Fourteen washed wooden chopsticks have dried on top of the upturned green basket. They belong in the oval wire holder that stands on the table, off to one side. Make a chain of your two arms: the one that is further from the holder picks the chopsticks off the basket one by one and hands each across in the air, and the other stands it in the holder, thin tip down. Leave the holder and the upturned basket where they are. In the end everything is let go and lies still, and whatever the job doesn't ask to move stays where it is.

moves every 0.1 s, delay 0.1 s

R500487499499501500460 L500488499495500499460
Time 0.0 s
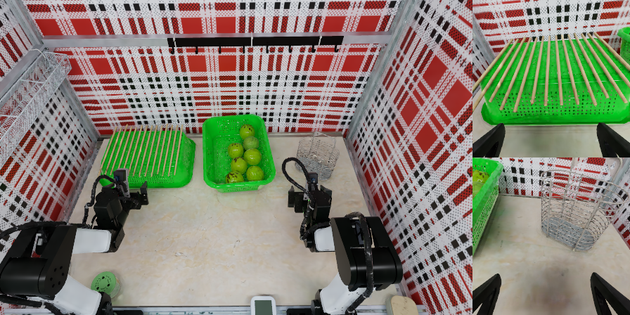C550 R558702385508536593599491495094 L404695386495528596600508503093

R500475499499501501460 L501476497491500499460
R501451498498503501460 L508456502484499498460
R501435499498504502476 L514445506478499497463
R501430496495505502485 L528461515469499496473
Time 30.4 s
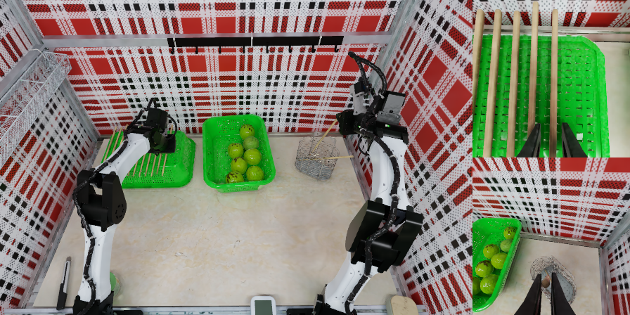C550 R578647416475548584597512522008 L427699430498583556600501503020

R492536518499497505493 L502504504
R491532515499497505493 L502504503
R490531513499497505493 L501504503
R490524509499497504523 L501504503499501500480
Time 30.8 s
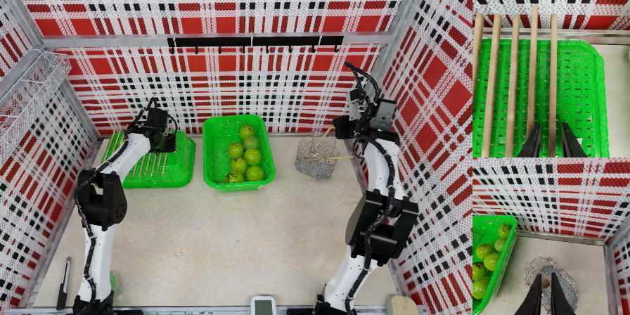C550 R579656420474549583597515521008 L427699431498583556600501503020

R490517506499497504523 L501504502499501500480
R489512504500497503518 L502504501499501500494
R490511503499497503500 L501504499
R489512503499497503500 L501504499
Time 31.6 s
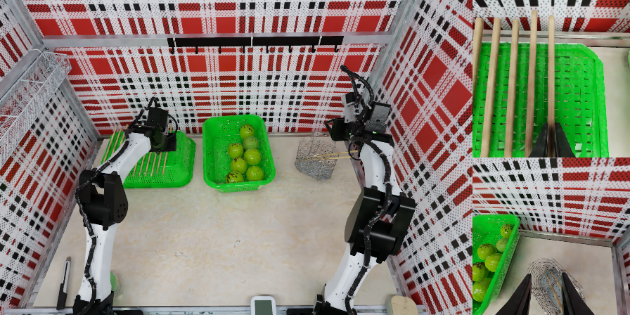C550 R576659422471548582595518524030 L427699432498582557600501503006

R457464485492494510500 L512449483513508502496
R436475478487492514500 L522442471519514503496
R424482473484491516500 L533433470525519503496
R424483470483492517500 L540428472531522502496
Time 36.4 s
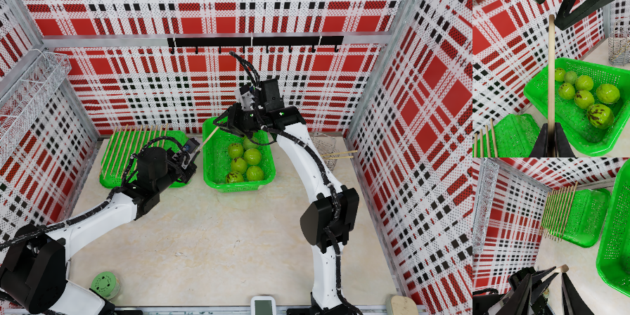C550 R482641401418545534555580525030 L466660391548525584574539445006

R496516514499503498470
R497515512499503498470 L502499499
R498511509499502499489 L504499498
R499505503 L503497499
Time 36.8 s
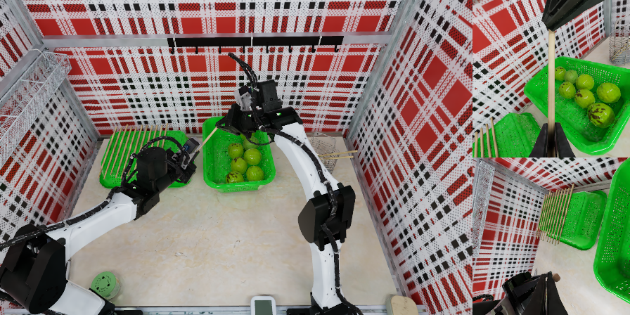C550 R481644403419546536556579524000 L465660391548526584574539445006

R501502500 L503495500
R501502499 L502495501
R501502499 L501495501502500499516
R501502499 L501495501502500499516
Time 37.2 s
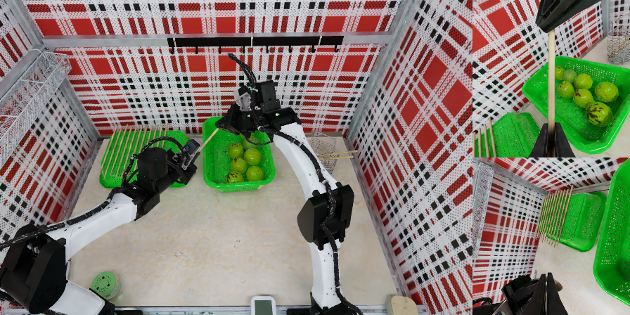C550 R481644404419546537556579524000 L466661391549527583574539445007

R501502499 L501495501501500499512
R500501498 L499498501
R500500498
R500500498
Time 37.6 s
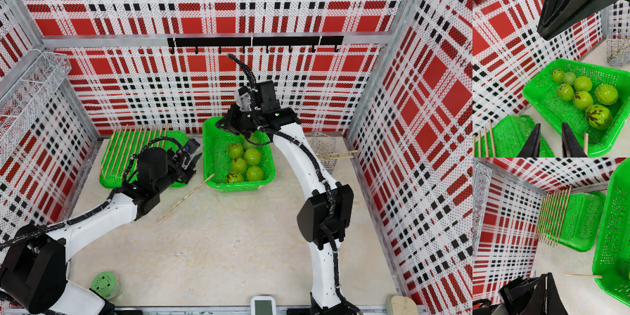C550 R481645405420547537557579523000 L467660391550525583574539445020

R507497498501500499500 L494490493498498500500
R514495498502501497500 L489482485497497500500
R528490498505502494500 L478488496491490498500
R540483498509504492500 L470495511486484496500
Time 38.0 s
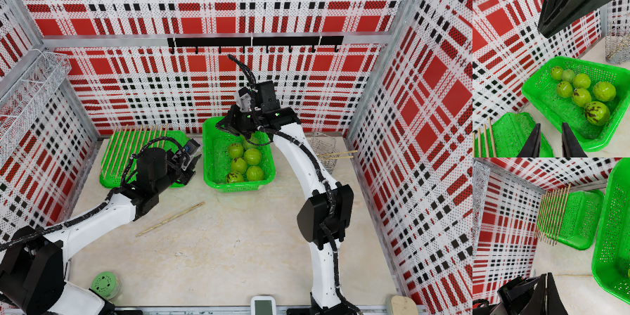C550 R482645404420548536558579522000 L466659389549527583574538444020

R559473498514506489500 L463510526481479496500
R570463495518507486500 L458528533476476497500
R576458491520507484500 L456542534472475498500
R577460489520506482500 L457545532471475497500
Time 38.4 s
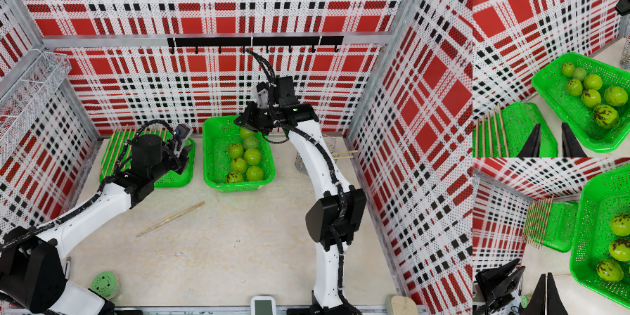C550 R499642407428552546567570524000 L458657397537535586584527452020

R577465490519506481500 L457541529472475497500
R576469492519506480500 L457537528473475496500
R576472492519506480500 L457537527473475497500
R576472492519506480500 L456539525472475497500
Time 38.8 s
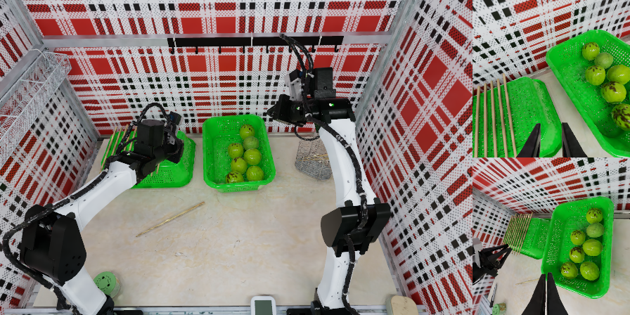C550 R524634407442554561580554527000 L447666409521554582594513467020

R576472493520505479500 L456540523472475497500
R575475495520505479500 L456542520471475497500
R574479497519505479500 L458543516474478498500
R571481499519505479500 L460545512476481499500
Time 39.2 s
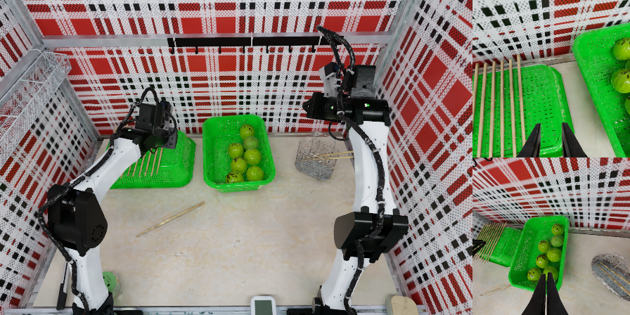C550 R549628408458552574590534527000 L436673422508569572599502487020

R562483501518504480500 L463548507479485500500
R554484501518503482500 L466548506483489501500
R538484500516502485500 L472543503487492501500
R528482499514501488500 L477537502491495501500
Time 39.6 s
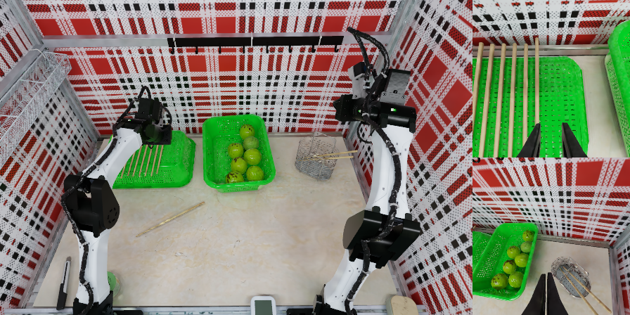C550 R571628410472549583596517523000 L427684429500579561600500500020

R513479497512499491500 L485523500494497501500
R505479496510499493500 L491513499496498501500
R500482494507499495500 L494508498497498501500
R499484493506499497500 L495508498497498501500
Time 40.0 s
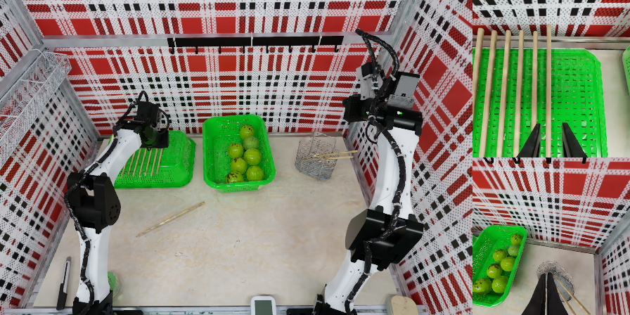C550 R576627411476545586597509523000 L423690430498582558600500502020

R499485493505499497500 L495508498497498501500
R499485493505499497500 L495508498497499501500
R499486493505499498500 L496508497497499501500
R500491495503499499500 L496507497497499500500
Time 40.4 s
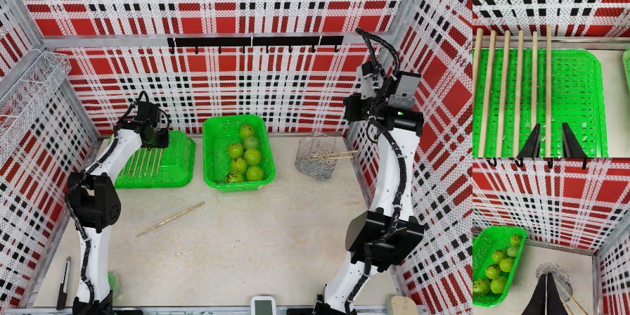C550 R576625410476543587597506523000 L423691430498582558600500502020

R500497498 L496504497
R500503502 L497502498
R500504502 L498500499
R500504502
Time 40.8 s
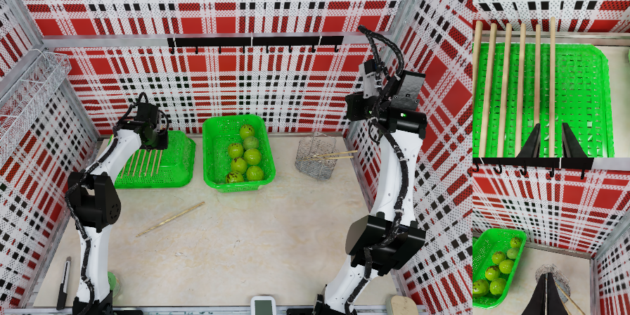C550 R576622409476541588597505524000 L422692429498583556600501503020

R500504502
R501504502
R501504502
R501504502
R501504502
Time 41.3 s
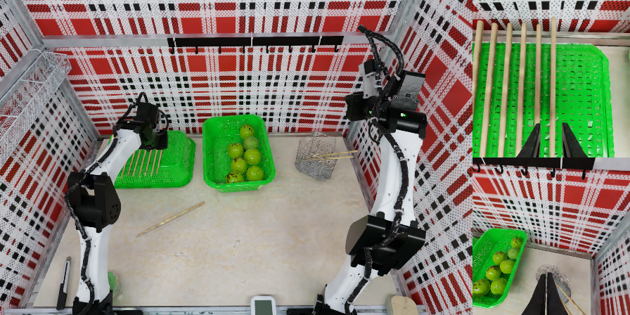C550 R576622409476541588597505524000 L422692429498583556600501503020

R501503502
hold
hold
hold
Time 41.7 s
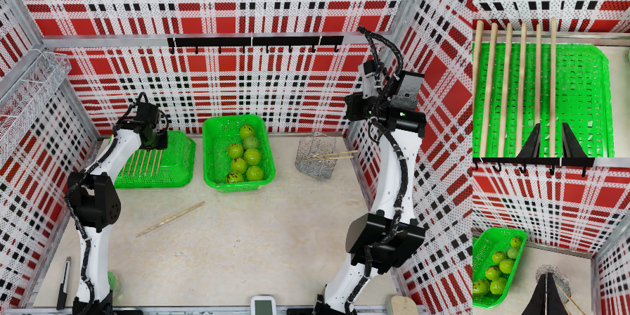C550 R576623410476541588597505524000 L422692429498583556600501503020

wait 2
L501489492
L501479484500502500500
L501471462500509500500
L501462442501517500500
L502459431504525500500
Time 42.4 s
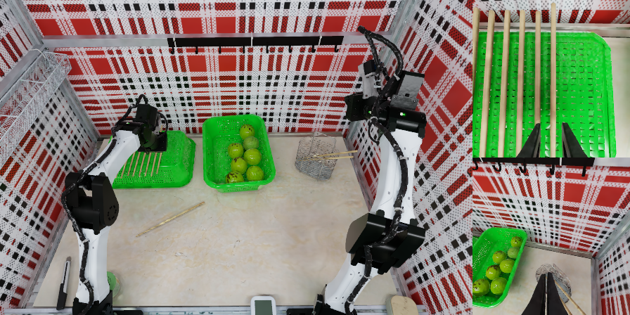C550 R576623410476542588597506524000 L422693422499586551600501500020

L502459435508531499500
L504471438508535498500
L506484437506537499500
L508491435505539499500
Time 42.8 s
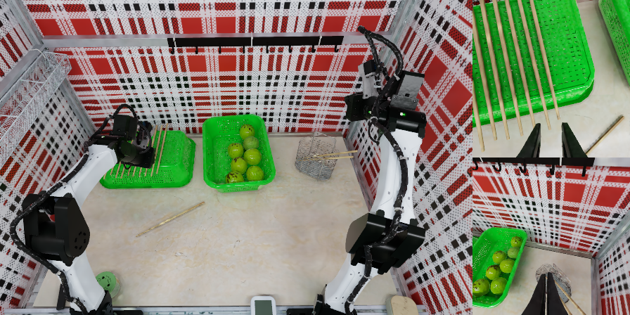C550 R576623410476542588597506524000 L420684399513586550597499475020

L510493432505540499500
L510501429506540498500
L510512424505540498500
L510527424503538498500
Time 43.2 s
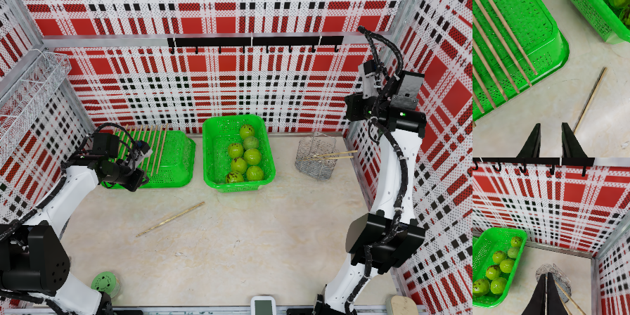C550 R576623410476542588597506524000 L420685379530585544583499444020

L511535429503536498500
L511532441503531498500
L510524452504527497500
L508509473506519497500
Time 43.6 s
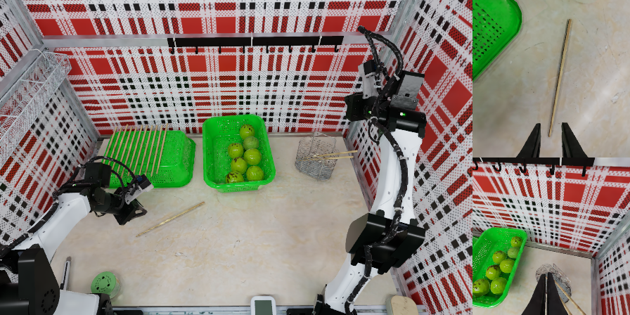C550 R576623410476542588597506524000 L421697358542585531563497423020

L507501484506513497500
L507496491505508497500
L507496492503505497500
L506497492502504497500
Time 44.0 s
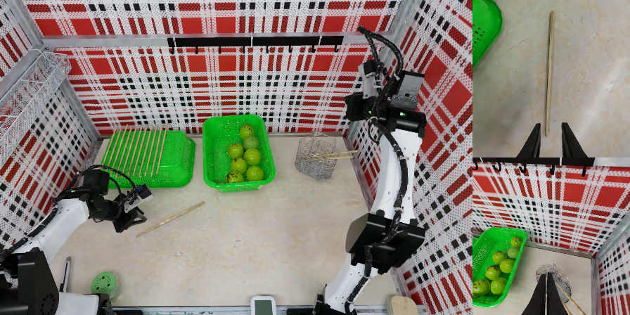C550 R576623410476542588597506524000 L421699354545584529555499416020

L506498492502503497500
L505498493502503498500
L503498496
L502499499
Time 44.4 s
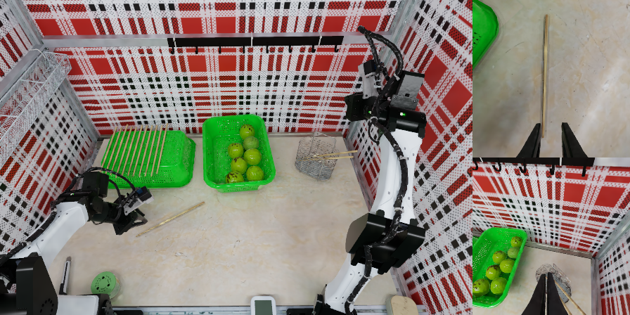C550 R576623410476542588597506524000 L422698353548583529552500415020

hold
hold
hold
L506510506
L511519512
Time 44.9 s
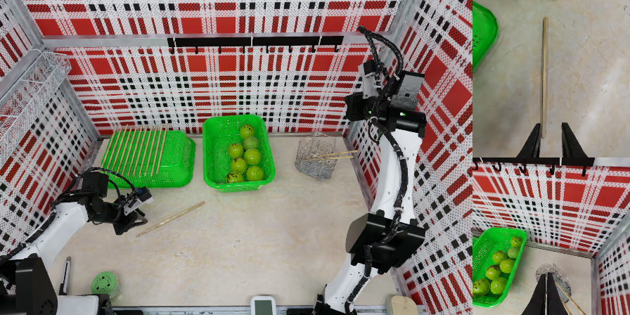C550 R576623410476542588597506524000 L423698353548583529552500414020

L518532521
L522540527
L519538528
L515532528502496502500
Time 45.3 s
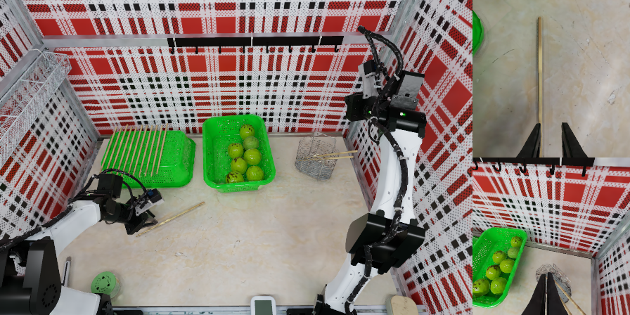C550 R576623410476542588597506524000 L429707356551582525549497413020

L510524525503496502500
L508522521503496502500
L503516515502496502500
L500511510501496503500
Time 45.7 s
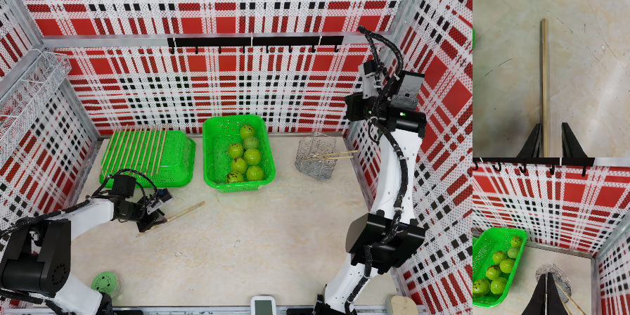C550 R576623410476542588597506524000 L434714361551582527549498413020

L498506507500497503500
L498506505500497503500
L497506504499497503500
L497506504499497503500
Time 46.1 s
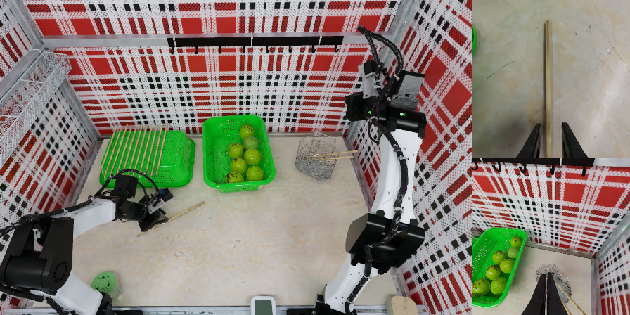C550 R576623410476542588597506524000 L434715363551581529550499413020

L497506502499498502500
L498504502
L499501502
hold
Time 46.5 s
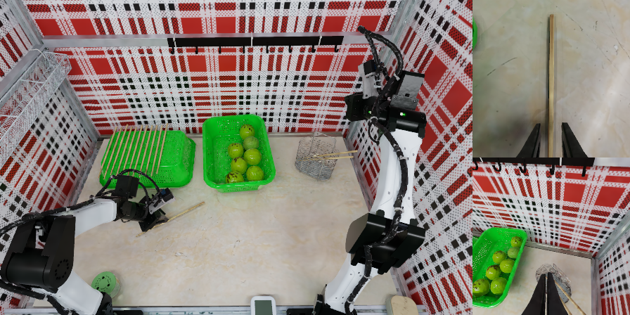C550 R576623410476542588597506524000 L434717363548583529552500414020

hold
hold
L504505502
L507510504
L509514505
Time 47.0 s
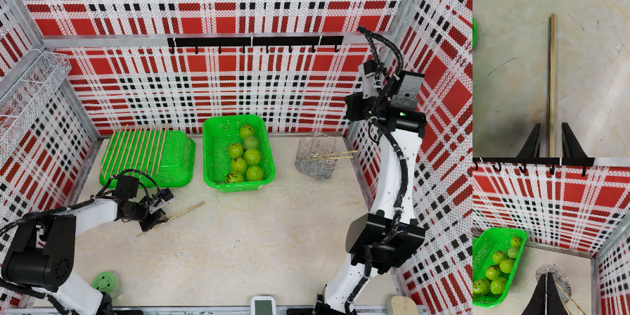C550 R576623410476542588597506524000 L434717364548583529552500414020

L509514505
L508512506
L508512505
L506511504
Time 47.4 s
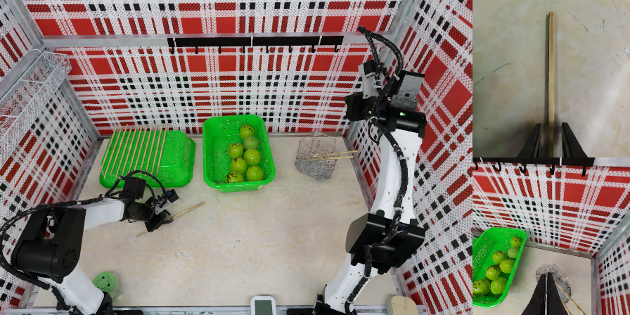C550 R576623410476542588597506524000 L437722365548583528551499414020

L505510503
L502506502
L500505499
L499505497498500501480
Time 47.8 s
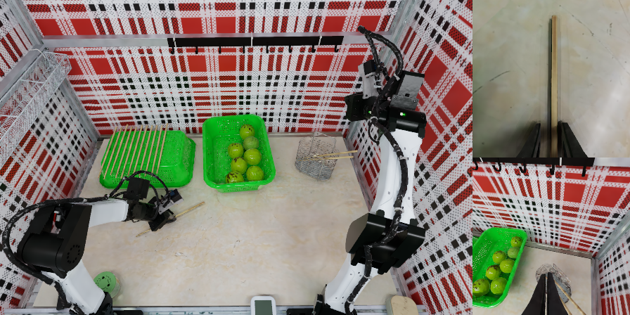C550 R576623410476542588597506524000 L439724367549582530552501414020

L499505496498500501480
L499505495498500501494
L499505495
L499505495
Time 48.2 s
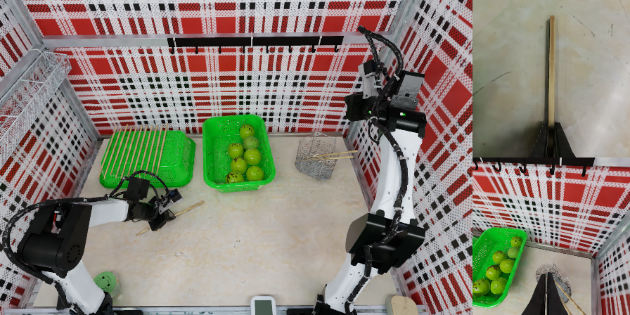C550 R576623410476542588597506524000 L439724368549582530552501414006

L499505495
L499504496
L499504496
L499504496
L499504496
L499504496
L499504496
L499504496
L499504496
L499504496
L499504496
L499504496
L499504496
L499504496
R500500500500500500530 L499492496
R500500500500500500530 L499480496
R488502498498499502520 L499457497
R476505497495498505500 L499434499
R455509495490495510500 L501413505503500499496
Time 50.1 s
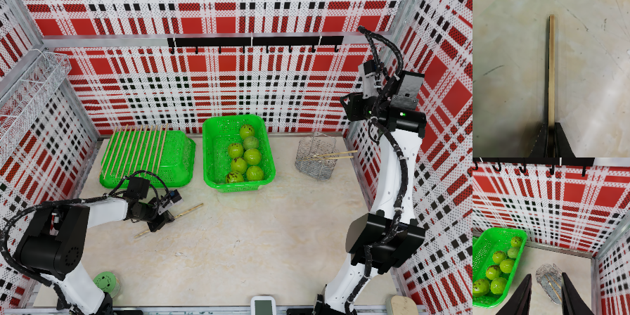C550 R576624410476542587597506524029 L438721365547585525552497415006

R436513492486492515500 L503401509506500497496
R424515489483491518500 L510404510510499495496
R422519488480491520500 L516410510513497494496
R422521487478491521500 L524425516519495491496
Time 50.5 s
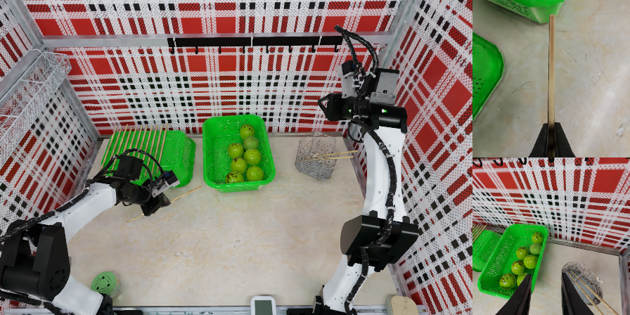C550 R557626408463547580593520531029 L440697368547583530552501415006

R422521488477491521500 L530433525526493489496
R421525490476491522500 L532436534531491487496
R420529490475490522500 L534436541536489485496
R420529490475490522500 L534432545538488484496
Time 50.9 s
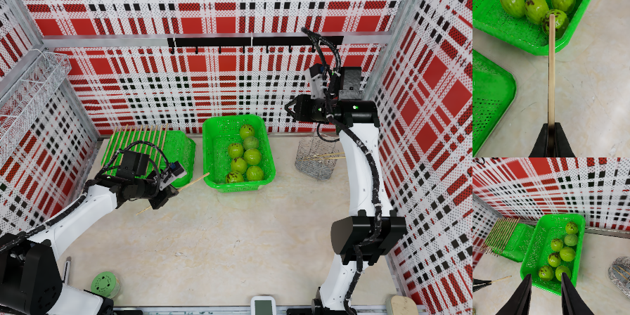C550 R532629405446551567584543535029 L449686372550575544556511418006

R420527489475490522500 L533426548541488483496
R422525490476491521500 L532420548542488482496
R423523492477491521500 L530419547542489482496
R436520494481492518500 L525428541537490484496
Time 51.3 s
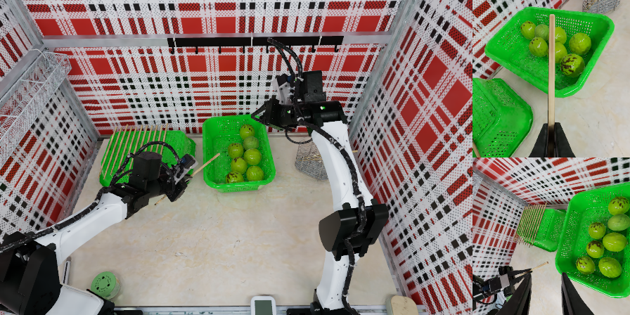C550 R508635401430552549569565531029 L460677381551555566564528428006

R447518496484493515500 L519435534532491485496
R467515499488496510500 L510444524524493488496
R481511500492497506500 L503448516519495489496
R489510500495498504500 L499454511515497491496
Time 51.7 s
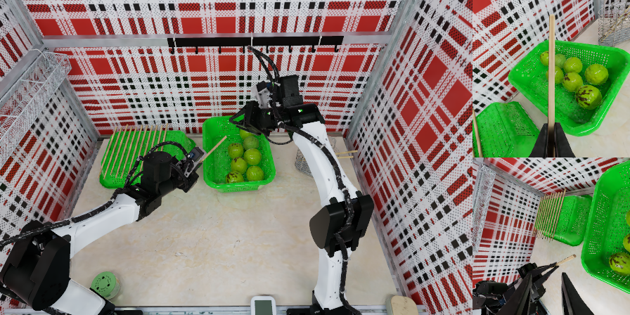C550 R494638400421548539559577525029 L467670389549538578570537438006

R492509500496498502500 L500458508513499492496
R492510500497498502500 L500461506512499493496
R493510499497497501500 L500463505511500493496
R493511499497498501500 L500466504510500494496
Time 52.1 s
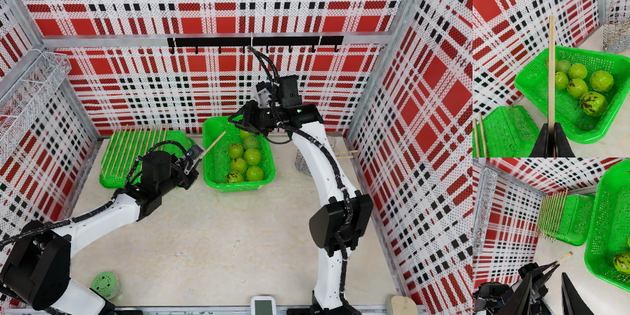C550 R493637400420547538557579524029 L467667390549533581572538441006

R494509499 L500470503508500495496
R496506499 L500475501506500496496
R498501500 L500479500505500497496
L500485500503500498496
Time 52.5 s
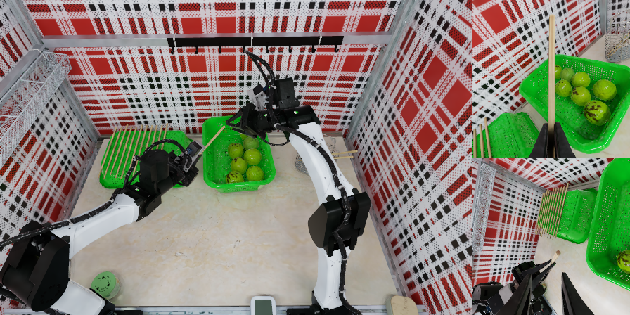C550 R492640400419547535556580522029 L467662391550526583573539444006

L500493500
hold
L500504500
L500504500
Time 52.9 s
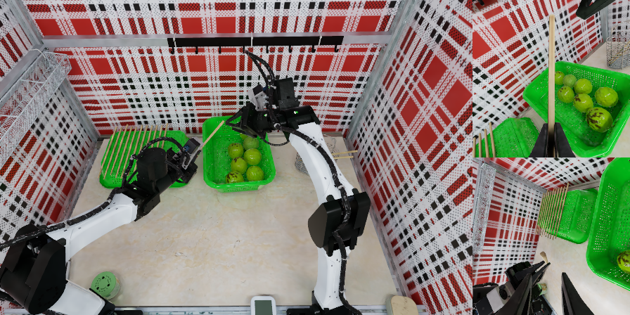C550 R491640400419547535556580522029 L467659391550523583574539445006

L500504500
L500504500
L500504500
L500504500
L500504500
L500504500
L500503500
L500502500
hold
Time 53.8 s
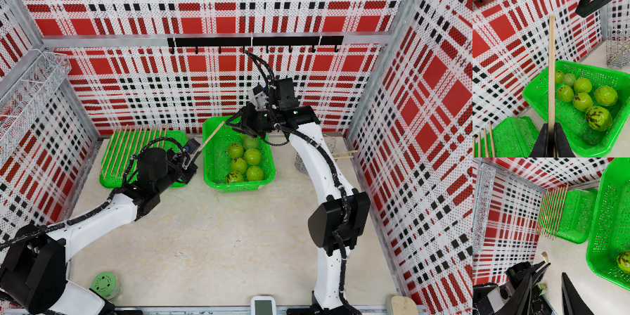C550 R491640400419547535556580522029 L467659391550524583574539445006

hold
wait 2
R494502503502502501500
R487506505503504502500
R480510508503505502500
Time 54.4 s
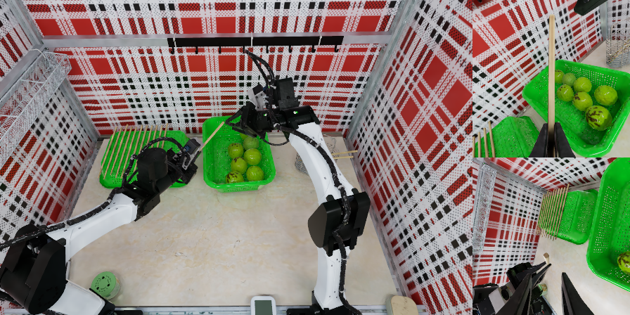C550 R491641400419546536556580523029 L467659391550524583574539444006

R478509507504506502500
R481499509506505502500
R484498511505505502500
R490498510504504501500
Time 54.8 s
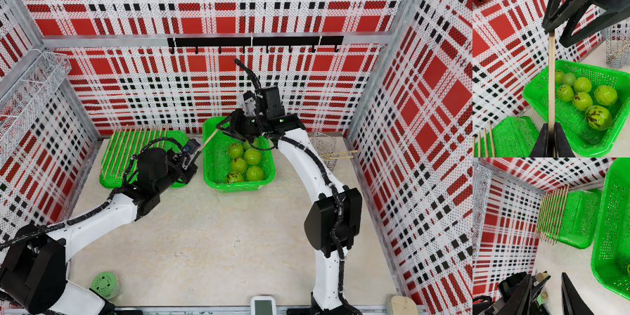C550 R483645402419545539555580522029 L467659391550524583574539444006

R492502510503503501500
R495504508
R497503505
R499501503
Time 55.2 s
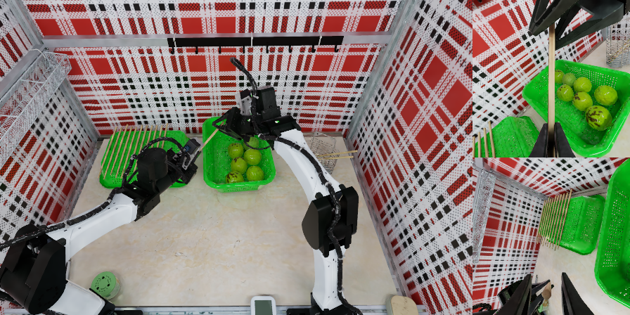C550 R481645404420543541555581522029 L467659391550524583574539444006

R499501502
R499502501
R499502501500501499471
R499502501500501499471
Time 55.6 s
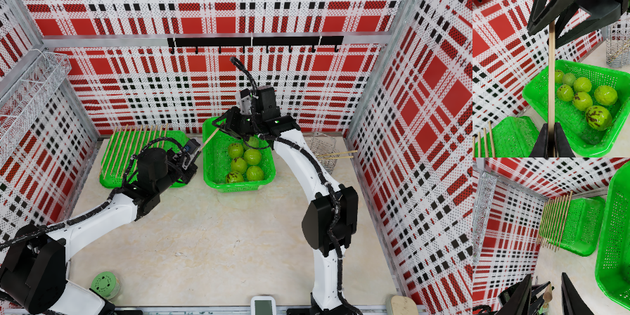C550 R481645405420542542555581523021 L467659391550524583574539445006

R500503500500501499488
R499502499499500500493
R499502499499500500493
R499502499499500500493
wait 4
L500501500500501500516
L500501500500501500516
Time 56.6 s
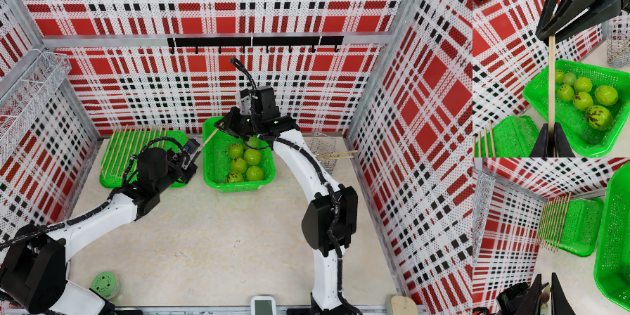C550 R481645405421543543555580522008 L467659391550524583574539445007

L501501500500501500512
hold
R503500501
R503499501
